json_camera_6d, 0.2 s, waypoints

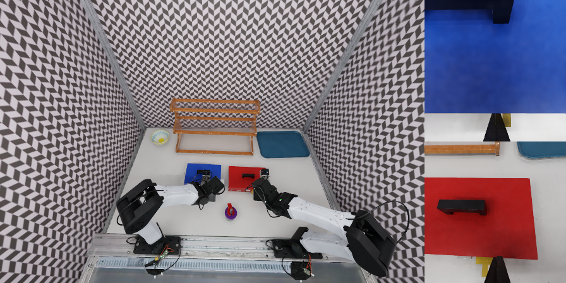R 242 232 879, 2 -8 100, 100 1 -2, 0. L -31 266 914, 3 17 98, 100 5 -4, 0. Camera 908, -1 -64 -77
{"right": {"position": [0.242, 0.232, 0.879], "rotation": [0.012, -0.997, -0.076, 1.000, 0.013, -0.016], "gripper": 0.000}, "left": {"position": [-0.031, 0.266, 0.914], "rotation": [0.057, -0.984, 0.170, 0.998, 0.050, -0.041], "gripper": 0.000}}

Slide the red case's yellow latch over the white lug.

{"right": {"position": [0.244, 0.256, 0.873], "rotation": [0.034, -0.994, -0.100, 0.998, 0.038, -0.040], "gripper": 0.000}, "left": {"position": [-0.030, 0.266, 0.914], "rotation": [0.057, -0.984, 0.170, 0.998, 0.050, -0.045], "gripper": 0.000}}
